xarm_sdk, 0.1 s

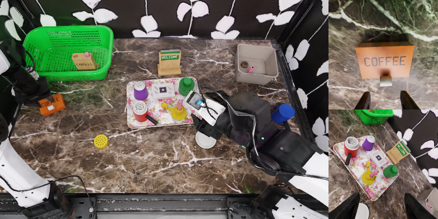R 262 -114 220, 71 44 -55, 69 -56 45, 65. L 356 426 73, -1 -1 -100, 45 -89 0, 42. Camera -3 -2 719, 45 -1 -89, 0 -100 1
right.set_servo_cartesian([261.6, -114.4, 219.5, 140.5, -44.5, 81.2])
right.set_gripper_position(595)
left.set_servo_cartesian([355.9, 426.5, 73.2, 179.8, 1.0, 26.7])
left.set_gripper_position(387)

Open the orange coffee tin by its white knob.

right.set_servo_cartesian([261.5, -114.5, 219.3, 140.6, -44.5, 81.1])
right.set_gripper_position(604)
left.set_servo_cartesian([353.4, 424.4, 81.1, 180.2, 0.4, 27.2])
left.set_gripper_position(382)
